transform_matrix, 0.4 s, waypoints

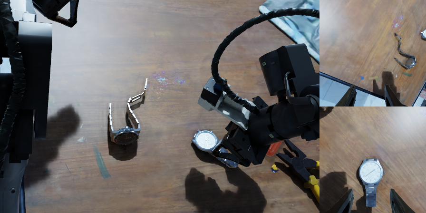R 257 -146 51, 17 22 -96, 77 -64 -2, 56. L 442 141 145, 0 -44 -90, -80 -54 27, 44. Camera 5 201 698, 42 -31 -85, -14 -95 28
right matrix: 0.616 0.770 0.166 0.257 0.737 -0.638 0.224 -0.146 0.278 -0.016 -0.960 0.051; gripper: 0.056
left matrix: 0.604 -0.797 -0.001 0.442 -0.715 -0.541 -0.443 0.141 0.353 0.268 -0.897 0.145; gripper: 0.044

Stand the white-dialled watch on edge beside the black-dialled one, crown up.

right matrix: 0.622 0.762 0.180 0.254 0.728 -0.647 0.225 -0.147 0.288 -0.009 -0.958 0.018
